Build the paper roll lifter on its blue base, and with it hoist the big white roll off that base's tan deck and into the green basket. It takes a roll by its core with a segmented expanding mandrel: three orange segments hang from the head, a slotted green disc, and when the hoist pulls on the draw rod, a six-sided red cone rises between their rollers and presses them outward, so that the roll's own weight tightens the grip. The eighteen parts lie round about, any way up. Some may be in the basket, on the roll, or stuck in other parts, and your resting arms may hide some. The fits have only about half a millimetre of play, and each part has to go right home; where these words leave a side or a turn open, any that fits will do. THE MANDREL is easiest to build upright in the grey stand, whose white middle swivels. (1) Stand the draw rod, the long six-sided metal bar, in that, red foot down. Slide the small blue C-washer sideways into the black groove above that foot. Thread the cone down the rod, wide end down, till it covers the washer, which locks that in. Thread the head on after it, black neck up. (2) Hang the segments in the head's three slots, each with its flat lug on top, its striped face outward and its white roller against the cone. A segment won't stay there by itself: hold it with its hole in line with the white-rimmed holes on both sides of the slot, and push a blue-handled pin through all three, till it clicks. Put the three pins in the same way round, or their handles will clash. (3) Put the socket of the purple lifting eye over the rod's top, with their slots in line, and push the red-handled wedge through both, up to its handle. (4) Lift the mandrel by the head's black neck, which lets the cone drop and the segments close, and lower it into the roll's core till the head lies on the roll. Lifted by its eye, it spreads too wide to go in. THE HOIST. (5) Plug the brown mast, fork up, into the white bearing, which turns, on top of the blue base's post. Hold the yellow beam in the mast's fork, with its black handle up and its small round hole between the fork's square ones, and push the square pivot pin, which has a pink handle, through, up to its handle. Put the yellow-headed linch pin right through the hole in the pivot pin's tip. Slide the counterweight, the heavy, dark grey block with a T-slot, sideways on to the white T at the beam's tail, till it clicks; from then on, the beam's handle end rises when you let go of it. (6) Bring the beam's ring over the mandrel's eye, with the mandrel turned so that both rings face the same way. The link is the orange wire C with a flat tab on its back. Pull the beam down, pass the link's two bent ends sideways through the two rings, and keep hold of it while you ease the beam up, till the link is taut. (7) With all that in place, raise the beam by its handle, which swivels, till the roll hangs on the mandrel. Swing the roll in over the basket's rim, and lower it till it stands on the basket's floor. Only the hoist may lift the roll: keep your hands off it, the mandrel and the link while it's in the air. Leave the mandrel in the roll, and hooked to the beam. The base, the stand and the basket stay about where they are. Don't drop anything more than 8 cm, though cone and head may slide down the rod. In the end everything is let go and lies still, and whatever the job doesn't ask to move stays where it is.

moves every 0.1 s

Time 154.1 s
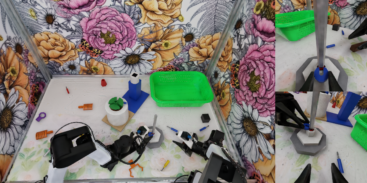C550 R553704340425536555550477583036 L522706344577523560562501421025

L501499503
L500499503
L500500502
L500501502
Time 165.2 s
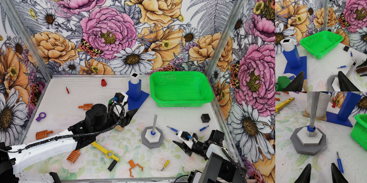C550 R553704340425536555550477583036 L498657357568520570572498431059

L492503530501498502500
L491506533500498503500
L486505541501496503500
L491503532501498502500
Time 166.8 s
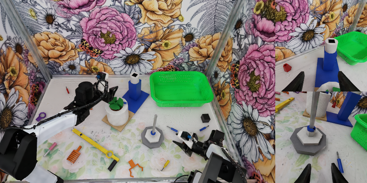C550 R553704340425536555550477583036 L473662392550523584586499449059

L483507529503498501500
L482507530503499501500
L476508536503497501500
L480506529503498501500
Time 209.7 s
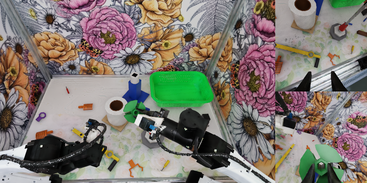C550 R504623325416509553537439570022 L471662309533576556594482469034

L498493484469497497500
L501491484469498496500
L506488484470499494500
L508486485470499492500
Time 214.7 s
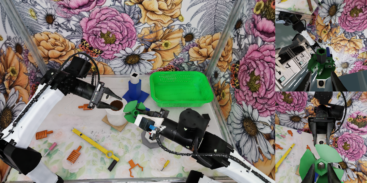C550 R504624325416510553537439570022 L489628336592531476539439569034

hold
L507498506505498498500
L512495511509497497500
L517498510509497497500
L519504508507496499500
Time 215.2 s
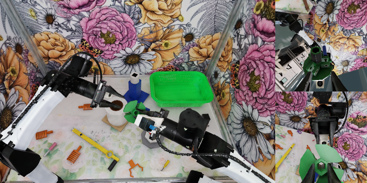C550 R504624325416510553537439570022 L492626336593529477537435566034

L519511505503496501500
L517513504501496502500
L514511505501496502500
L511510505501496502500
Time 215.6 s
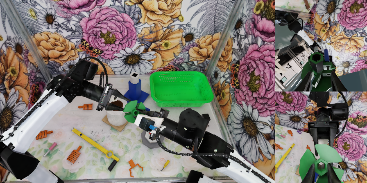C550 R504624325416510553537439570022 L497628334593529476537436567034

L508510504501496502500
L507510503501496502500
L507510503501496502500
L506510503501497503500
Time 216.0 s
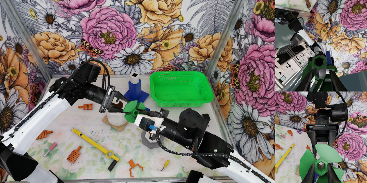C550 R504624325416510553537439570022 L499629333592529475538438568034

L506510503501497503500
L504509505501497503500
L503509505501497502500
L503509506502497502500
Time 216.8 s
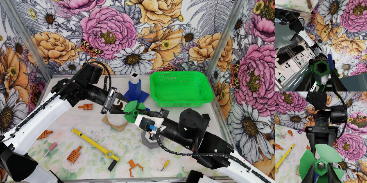C550 R504624325416510553537439570022 L500631332592530475539439570034

L501503505502498501500
L500500503
hold
hold
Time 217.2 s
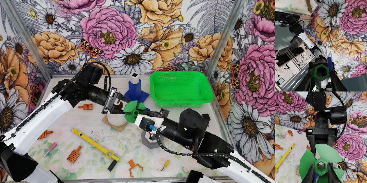C550 R504624325416510553537439570022 L500632333592532477538439570034

L500498499
L500498499
L500498499
L500498499
L500498499
L500498499
L500498499
L500498500
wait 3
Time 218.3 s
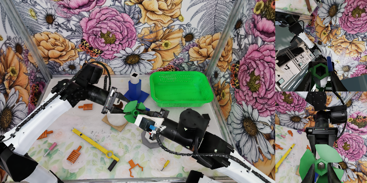C550 R504624325416510553537439570022 L500632333592532477538439569034

hold
hold
L500500500500500500465
L500501500500500500465
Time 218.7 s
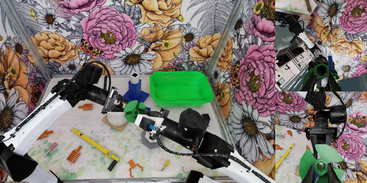C550 R504623325416510553537439570022 L500632333592532477538439569021

L500501500500500500479
L500501500500500500479
L500501500500500500479
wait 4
R499500500499500500514
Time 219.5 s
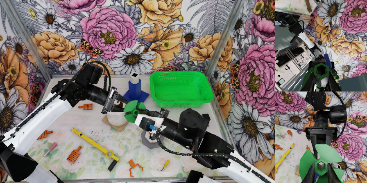C550 R504623325416510553537439570022 L500632333592532478538439569022

R499500500499500500512
R500500499500500500511
R500502500
R500504500
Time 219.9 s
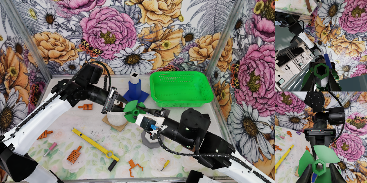C550 R504622325416508553538439569033 L500632333592532478538439569022

R499505501
R506509498497501497500
R511514496496501495500
R513516494496500494500
R515509492498500496500
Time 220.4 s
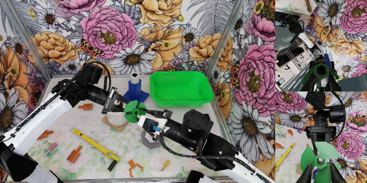C550 R507623324416510554538439570033 L500632333592532477538439569022

R515503491499500499500
R512500491500500500500
R509501493500500500500
R504504497
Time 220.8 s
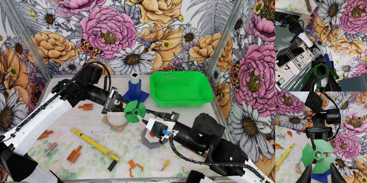C550 R512620321416507554540439569033 L500632333592532477538439569022

R502506499
R500507500498500497500
R500507500498500497500
R499507500
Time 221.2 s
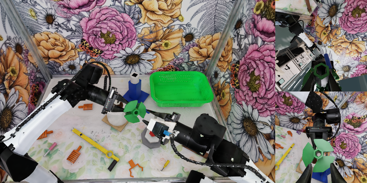C550 R512621321416507554539439569033 L500632333592532477538439569022

R500506500
R499504500
R500503501
hold
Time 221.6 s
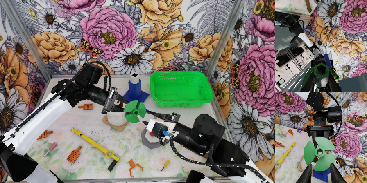C550 R512622321416509554538439569033 L500632333592532478538439569022

hold
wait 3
R505492502506503503500
R512484503511505507500
R514484501514505508500
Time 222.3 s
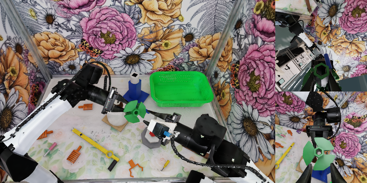C550 R513621320417506555540438567033 L500632333592532478538439569022

R515487500515505508500
R513492500514505506500
R513494501514505506500
R513496501515506505500
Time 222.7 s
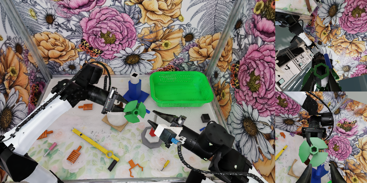C550 R516619320418496557545434560033 L500632333592532478538439569022

R513498501516506505500
R511498501515506505500
R511499501515506505500
R510498502515506506500
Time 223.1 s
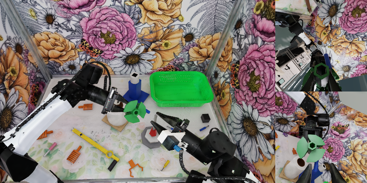C550 R519621319420485559549428549033 L500632333592532478538439569022

R510498502515507506500
R510497502514507506500
R510495503514507506500
R510495503514507506500
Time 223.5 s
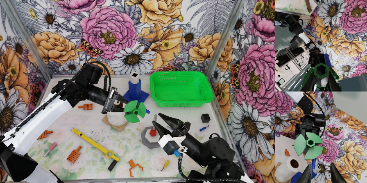C550 R521623320423476560554425539033 L500632333592532478538439569022

R509496502514506506500
R508497502514506506500
R508496501514506507500
R506497502514506507500
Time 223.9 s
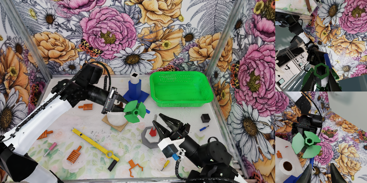C550 R521624320426468559558424530033 L500632333592532478538439569022

R506498502514506506500
R506498503513506506500
R506499503513506506500
R505499502513506506500
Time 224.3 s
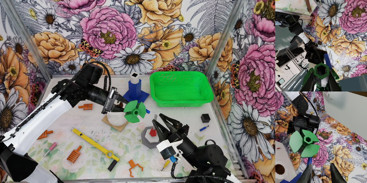C550 R522625321430459559562424520033 L500632333592532478538439569022

R503502502513506505500
R503503502512506505500
R504504503511506505500
R506504502511507505500
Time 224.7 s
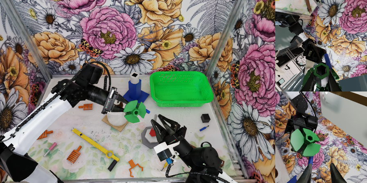C550 R521627322433452556564424511033 L500632333592532478538439569022

R508504501511507505500
R508506501511507505500
R508508501510507504500
R506511503507506502500
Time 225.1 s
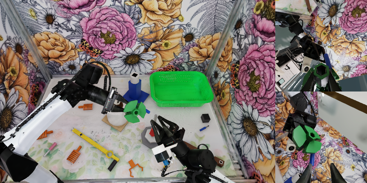C550 R521630323436446555566425504033 L500632333592532478538439569022

R504511504504506500500
R503510504502505500500
R502511504501504499500
R501514505500504498500
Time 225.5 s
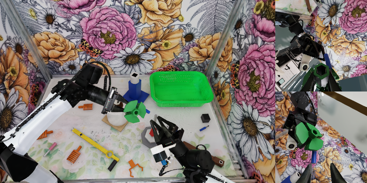C550 R520632324437445556566425500033 L500632333592532478538439569022

R502512504500504498500
R500511505500503498500
R499510507499503498500
R497512508498503497500
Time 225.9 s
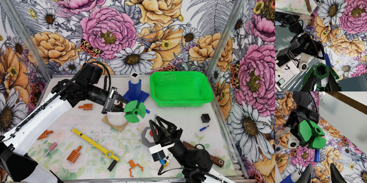C550 R520634325437446556565424500033 L500632333592532478538439569022

R499510506499503498500
R501506503
R503503502
R504503501
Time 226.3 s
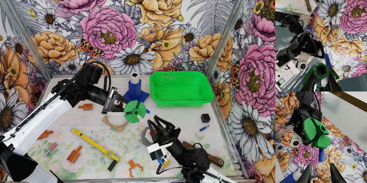C550 R518635326436449557563422501033 L500632333592532478538439569022

R505503501
R504503501
R504504501
R503503501
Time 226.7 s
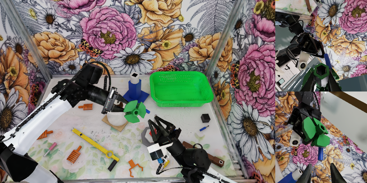C550 R519636326437448558563422499033 L500632333592532478538439569022

R502502501
hold
hold
hold
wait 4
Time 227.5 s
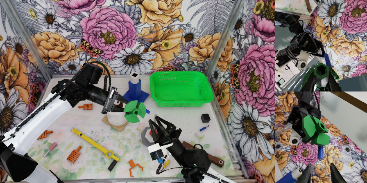C550 R519636327438448558563423498033 L500632333592532478538439569022

R498495500500499502490
R496490501502498504490
R493489505501498503495
R490488509500498503500
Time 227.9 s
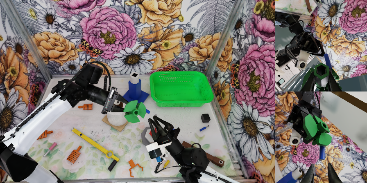C550 R518637328438449559563422499024 L500632333592532478538439569022

R494485504501498504500
R494480502502497505500
R495481502502498504500
R493482504501498503500
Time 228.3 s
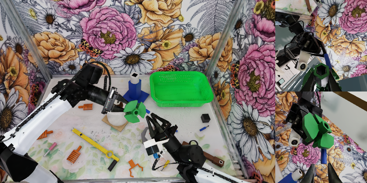C550 R516636330438449559563423499024 L500632333592532478538439569022

R494485503501498503500
R495486503501498502500
R494487503501498502500
R494486503501498503500
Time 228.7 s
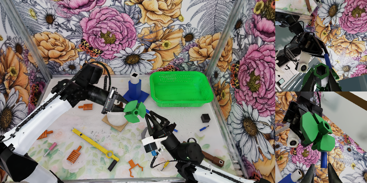C550 R515634332438449560563422499024 L500632333592532478538439569022

R493487502501497502500
R494488502500497502500
R496487500501497502500
R496489499501497502500
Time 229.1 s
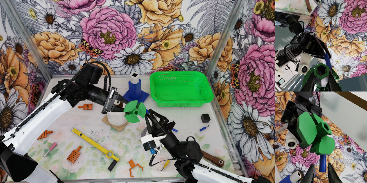C550 R514633333439448560563423499024 L500632333592532478538439569022

R496492499500497502500
R496492499500497502500
R496491498500497502500
R497492498
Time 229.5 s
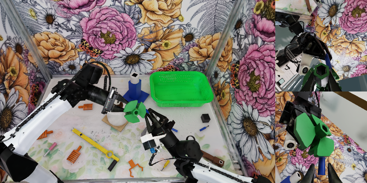C550 R514632333439448560564423499024 L500632333592532478538439569022

R498496498
R498500500
hold
hold
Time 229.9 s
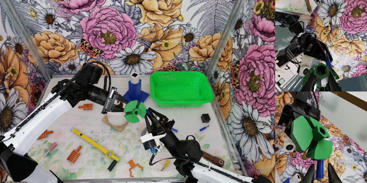C550 R513631333438447559565424500024 L500632333592532478538439569022

hold
hold
hold
R500500500500500499476
R500500500500501499476
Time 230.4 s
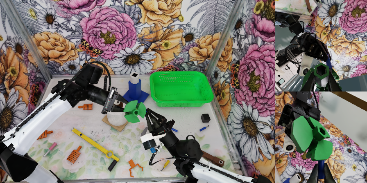C550 R513631333438447558565424500011 L500632333592532478538439569022

R500501500500500499490
R499502501500501499490
R499502501500501499490
R499502501
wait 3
R499503500500499498490
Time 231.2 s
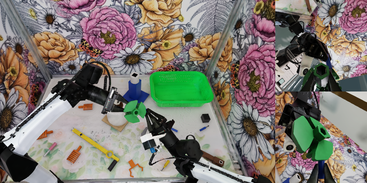C550 R513631333438448558564423500010 L500632333592532478538439569022

R497505500499498496490
R494508499498496493490
R490512499497495491490
R489515499497494489490
R487517499496493489490
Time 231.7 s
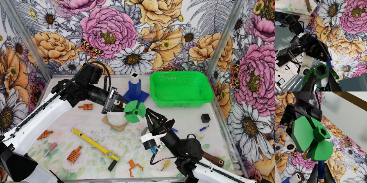C550 R513631333436450558562421500010 L500632333592532478538439569022

R486518498496493489490
R488516498497492488490
R491515498497492487490
R491514497498491486490
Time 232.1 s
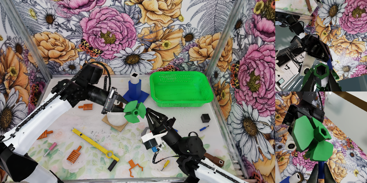C550 R513630333432453556557418501010 L500632333592532477538439569022

R491514497498491486490
R492512496498492489490
R493509496499494492490
R495507497499495494490
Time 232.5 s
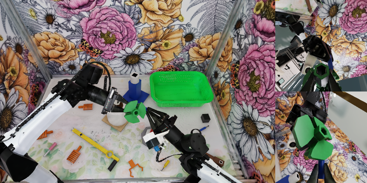C550 R514630333427457554552414502011 L500632333592532477538439569022

R497505497499496495490
R498502497500497496490
R498500496501497497490
R499498496501497498490
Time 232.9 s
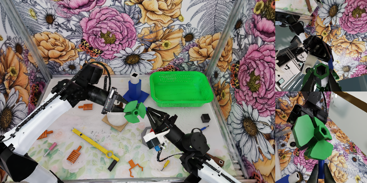C550 R514630333426458554550413502011 L500632333592532477538439569022

R501499496501497498490
R503501496501497499490
R504503495501497499490
R505505495500497499490
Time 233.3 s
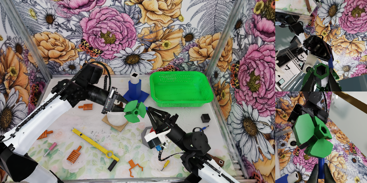C550 R515630334425459553548412501011 L501632333592532478538438569022

R505507495499497500490
R506509495499497500490
R506509495499496501490
R506509495499496500490
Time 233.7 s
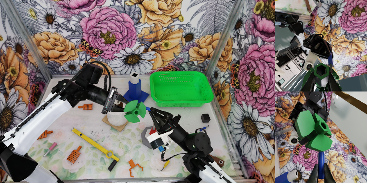C550 R517630334425460553548412500011 L501632333592531478538438569022

R505508494499496501490
R505507494499496501490
R506509496499498501490
R507509499498499501490
